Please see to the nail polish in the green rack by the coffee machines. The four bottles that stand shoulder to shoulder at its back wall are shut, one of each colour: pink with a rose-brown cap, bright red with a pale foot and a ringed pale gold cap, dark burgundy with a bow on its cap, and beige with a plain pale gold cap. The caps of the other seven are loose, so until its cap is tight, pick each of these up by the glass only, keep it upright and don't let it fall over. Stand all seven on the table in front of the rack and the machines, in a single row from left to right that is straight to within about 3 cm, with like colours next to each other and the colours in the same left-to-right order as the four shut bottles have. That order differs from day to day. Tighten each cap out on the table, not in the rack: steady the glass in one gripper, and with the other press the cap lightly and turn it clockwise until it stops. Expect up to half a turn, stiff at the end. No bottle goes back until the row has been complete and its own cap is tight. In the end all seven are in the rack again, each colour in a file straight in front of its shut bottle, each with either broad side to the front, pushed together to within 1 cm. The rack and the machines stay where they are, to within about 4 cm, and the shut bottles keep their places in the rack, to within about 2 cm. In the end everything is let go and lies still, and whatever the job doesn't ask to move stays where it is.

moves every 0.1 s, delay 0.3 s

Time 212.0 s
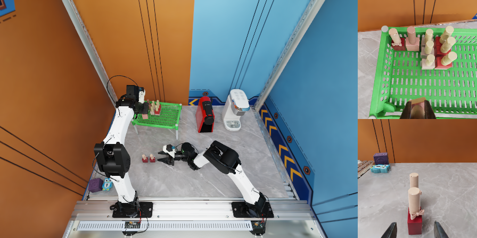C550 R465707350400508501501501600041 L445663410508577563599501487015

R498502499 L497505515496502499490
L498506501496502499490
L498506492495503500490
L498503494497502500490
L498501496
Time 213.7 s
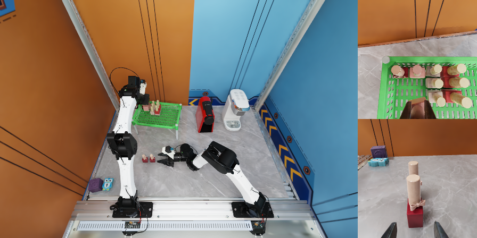C550 R464712349401512501501503600041 L444664426510578562599500484015

L502512513505510500490
L503509514506511500490
L505509516505509500490
L507513516504507500490
L508514515502504499490
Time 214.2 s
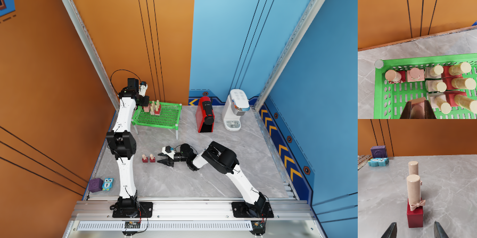C550 R464712349401512501501503600041 L444668428515578561597499476015

L508509514503503499490
L507503511504502499490
L506499508504501500490
L506498506504501500490
L506501504
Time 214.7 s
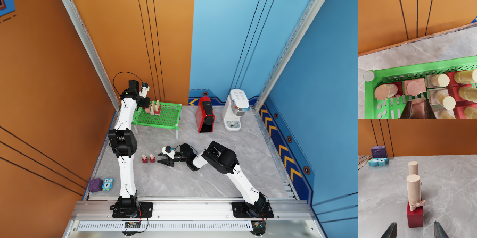C550 R464712349401512501501503600041 L445675432520577561595499470015

L504503503
L504501502
L504500501
L505500500
L504500499
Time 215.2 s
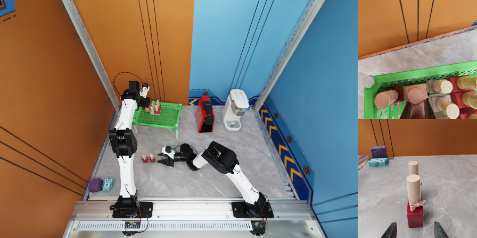C550 R464712349401512501501503600041 L445675434520575563595500469015

L504500499
L503501498
L503501497
L503501497
L502501497
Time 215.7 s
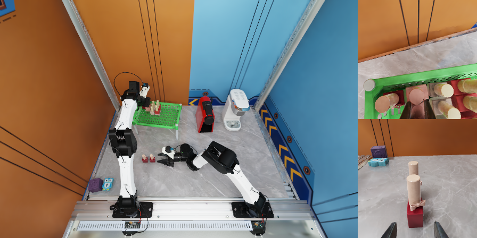C550 R464712349401512501501503600041 L445675435520574564595500469015

L502501497
L502501497
L502501497
L502501497
L502501498
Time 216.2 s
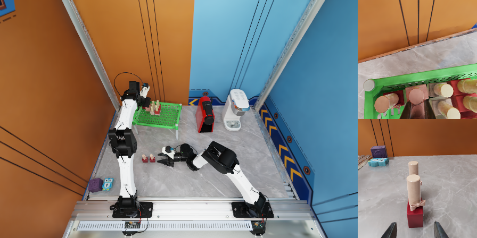C550 R464712349401512501501503600041 L445675435520574564595501469015

L501500498
L501501498
L501501498
L500501498
L501501498
L501501498
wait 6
R494502500 L499502500
R488504499 L499503500
R484505500 L500503500500500500514
R484510500 L499503500500500500510
R487514502 L497495492500500500507
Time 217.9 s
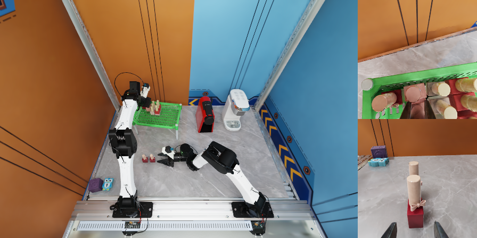C550 R463711349401512500501502600041 L446675434520574564595501469015

R488514503498502498500 L493478489503500500500
R492511504 L492471473501495498500
R496509503 L491466463500489497500
R499508503 L496471454497479495500
R500508503 L498476453495469494500
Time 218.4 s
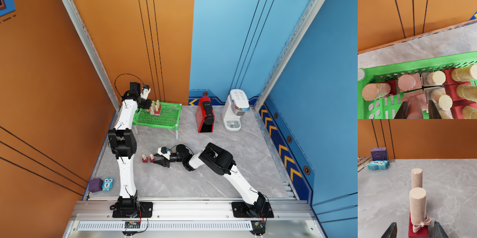C550 R457712348401511499500501600041 L447677429521578559595498468024

R500508503 L500488452491463493500
R500508503 L501497452489459492500
R500507502 L497503451487456492500
R500504502 L495504448487455492500
R500501501500500500486 L495502448487454492500
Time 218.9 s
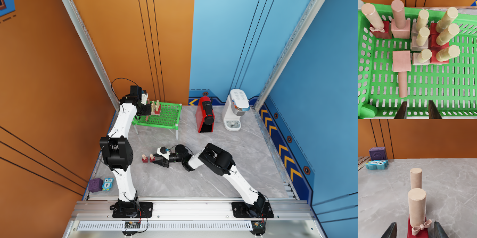C550 R456712349401511500500501600041 L449672408515585551599489489024

R500499501500500500486 L497501446487454492500
R500500501500500500465 L498505447487454492500
R500500500500500500472 L499510445486455492500
R500500500500500500479 L499520446485455493500
R500500500500500500479 L500527448485455493500
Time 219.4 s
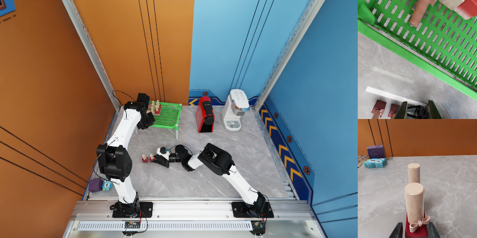C550 R456714349401512501501503600025 L454676382504595530588483544024

R500500500500500500479 L502536452486456493500
L505542455487457492500
L505537468491463493500
L506530482496469494500
L504515501502479496500
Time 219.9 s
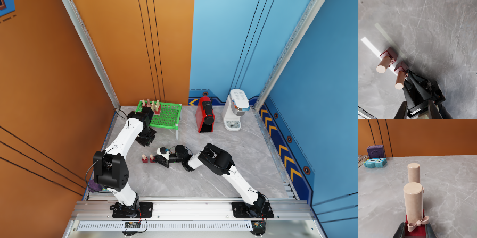C550 R456714349401512501501503600022 L456688357503600504555495584024

L502506510505487498500
L500499515507492499500
L499499513507495500500
L498499512506497501500
L497499511506497501500
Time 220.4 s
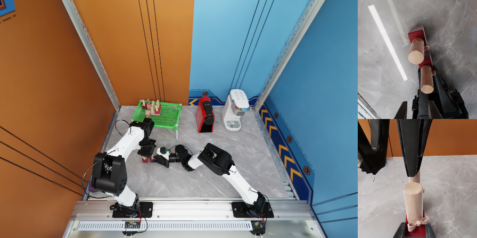C550 R456714349401512501501503600022 L457698347508599493529504596024

L497499509504498501500
L497500506503499501500
L497500503
L498500502
L498500500
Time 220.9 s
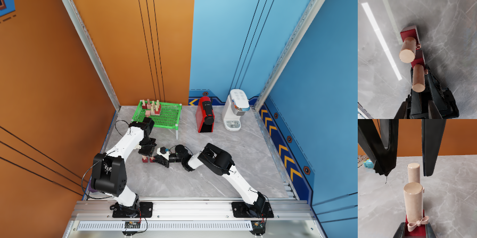C550 R456714349401512501501503600022 L458698349509600498526500597024

hold
hold
hold
hold
L498492503502506502500
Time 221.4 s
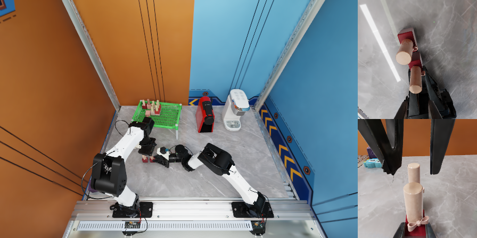C550 R456714349401512501501503600022 L457698350508600499526499597024

L497484506505512504500
L495470513509522507505
L494458519513530510505
L491456527515535512505
L488461530515538514500
L484471538514540515500
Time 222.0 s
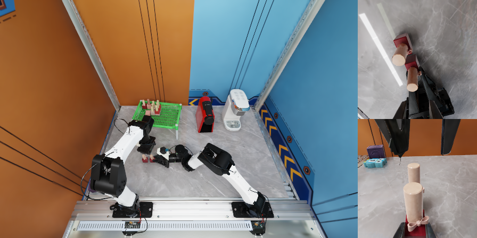C550 R456714349401512501501503600022 L456695351505600502532496595025

L482477546515541516500
L480481555515541516500
L479485563516541516500
L481488568517541516500
L484488571518542515500
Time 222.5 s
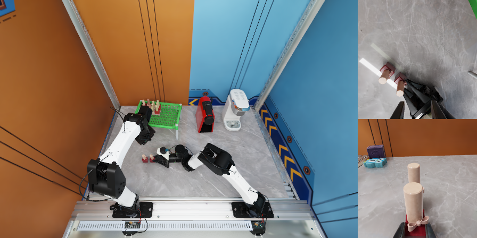C550 R456714349401512501501503600022 L453680362497597522570486570030

L489494576519542515500
L494499581520542514500
L500505573517536511500
L504506565516530508500
L506499547513520505500
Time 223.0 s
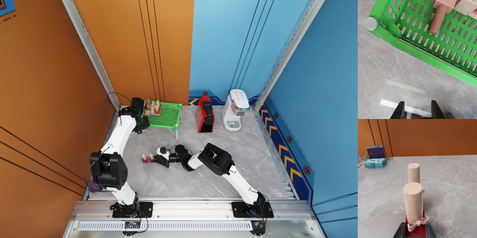C550 R456714349401512501501503600022 L444677385496591542597493525030

L506493533511513502500
L504490524509508500500
L503491520507505500500
L503493518506504499500
L502494517505503499500
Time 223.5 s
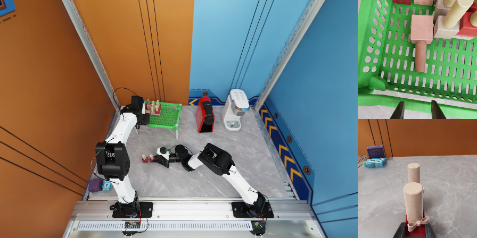C550 R456714349401512501501503600022 L443682398500587550600500499030

L502496514504502499500
L501500508
L501501504
hold
hold
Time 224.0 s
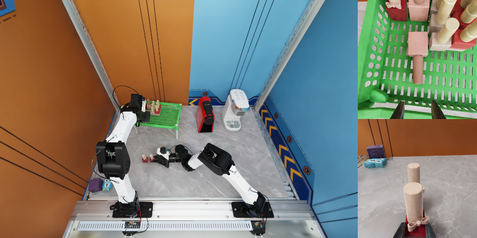C550 R456714349401512501501503600022 L444679402502584554600501495030

hold
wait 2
L500504510500501500500
L501508522
L501523525
L502536521
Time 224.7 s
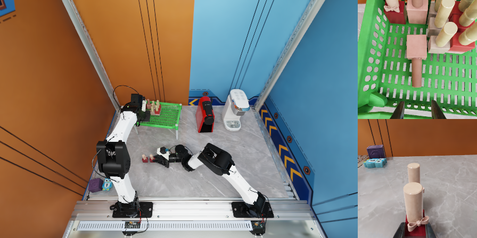C550 R456714349401512501501503600022 L444679403503583555600500494030

L501536512
L501531508
L501520504
L501511501
L501507499
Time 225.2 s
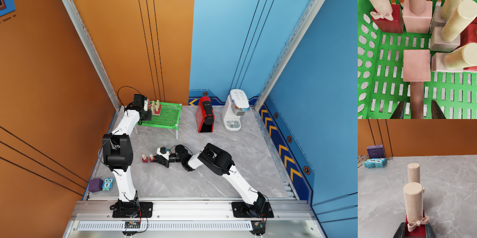C550 R456714349401512501501503600022 L445688412503584555600500494030

L501507497
L501508496
L501509495
L501508495
L501504497
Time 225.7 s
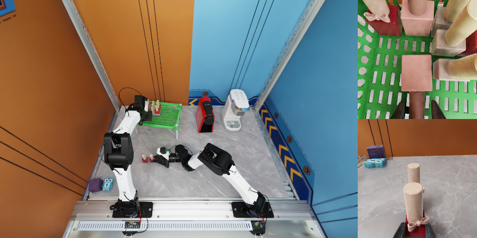C550 R456714349401512501501503600022 L445690414503582556600500494030

L501503497
L501503496498501500494
L501503496498501500494
L501503496
L501503496
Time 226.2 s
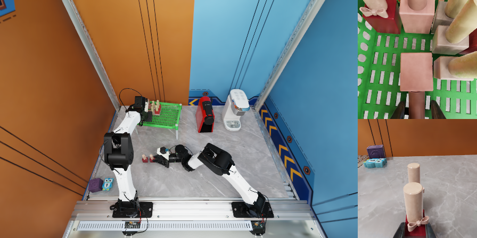C550 R456714349401512501501503600022 L445691413503583556600500493029

L501503496
L501503496
L501503496498500499476
L501503496498500499476
L501503496498500499484
L501503496498500499484
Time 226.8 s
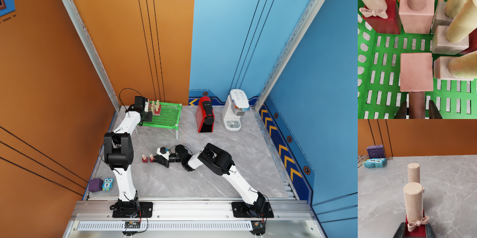C550 R456714349401512501501503600022 L445691414503582556600501493021

L501503496498500499484
L500493494
L499484491
L498472490
L496461489
L494451489501498500490
L492442490504497500490
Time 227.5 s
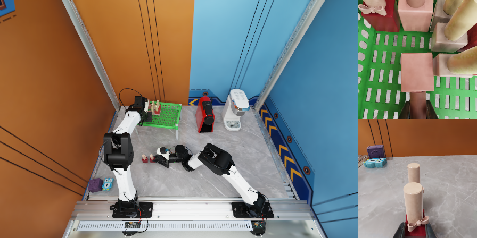C550 R456714349401512501501503600022 L445691413504583556600500493018

L490443479504490494490
L489446468504483488490
L488456455500477483490
L488468450497474480490
L491478458495472478490
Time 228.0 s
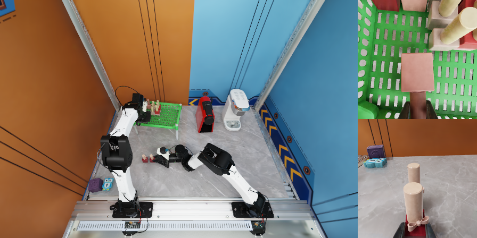C550 R456714349401512501501503600022 L444684403507589545600495495018

L493483465494470477490
L496485480494470476490
L497486489494470476490
L498486497494470476490
L498487500493470476490
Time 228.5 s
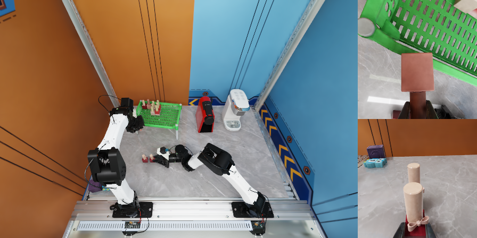C550 R456714349401512501501503600022 L441680382516592535592472529018

L498489503493470476490
L498491505492470476490
L498494506491470475490
L498497505490470475490
L498498504490471475490
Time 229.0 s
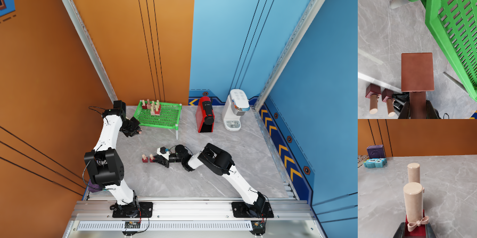C550 R456714349401512501501503600022 L440679377531591529567458561018

L499499504490471475490
L499498505490471475490
L498497507490471475490
L497495509492471476490
L496494510492471476490
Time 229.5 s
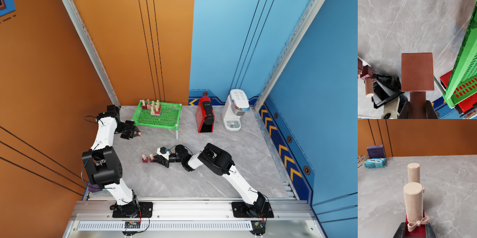C550 R456714349401512501501503600022 L440681374547584528525457587018

L496493509492471476490
L496489509493471476490
L496487509494471477490
L495485509495471477490
L495496511498475482490
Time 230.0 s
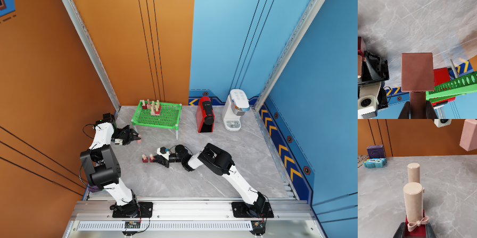C550 R456714349401512501501503600022 L439687371563572531476480595018

L494509513500480486490
L494520516503488492490
L493524519506493497490
L492526520508496500490
L491531519508497502490
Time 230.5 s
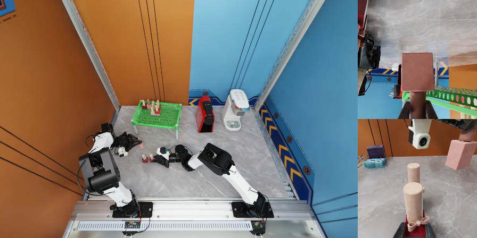C550 R456714349401512501501503600022 L440693368568561540446505584018

L492522518508498502490
L491513518509498503490
L491501518509498503490
L491499516507498503490
L492498514505498503490
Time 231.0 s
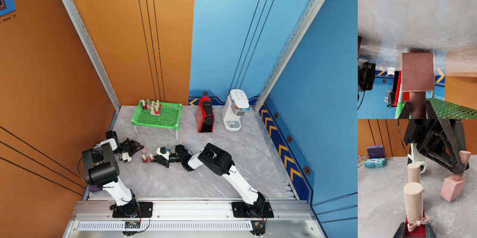C550 R456714349401512501501503600022 L440707369569559542443508582018

L492498512504498502490
L493498511503498502490
L493498510503499502490
L493498509503499502490
L494498508502499503490
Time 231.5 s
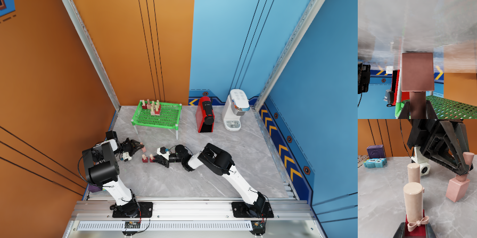C550 R456714349401512501501503600022 L440708370568557545442504582018

L495498507502499503490
L496498504
L498498503
L499498502
hold
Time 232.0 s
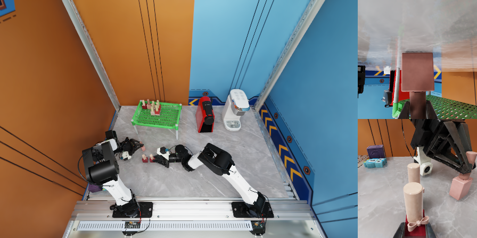C550 R456714349401512501501503600022 L439708372567557547442502581018

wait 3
L501500499
L501501499
L501502499
L501502499
L501502499
L501503499
L501503498499500499514
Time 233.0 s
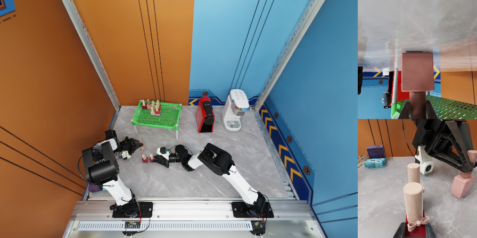C550 R456714349401512501501503600022 L438707373566558548441501581018

L501503498499500499514
L501502498499500499512
L501502498
L501502498
L501502498
